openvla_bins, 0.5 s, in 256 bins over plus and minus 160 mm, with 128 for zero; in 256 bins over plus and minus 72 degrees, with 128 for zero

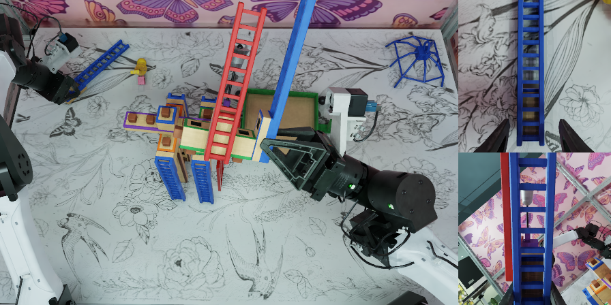R 52 -16 538, -89 -39 -24, -6 -43 90, 31. L -391 -159 969, 26 7 96, 80 54 -25, 54. Camera 866, 0 -40 -92

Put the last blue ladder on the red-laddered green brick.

128 128 128 128 128 128 0 132 129 140 128 128 128 153
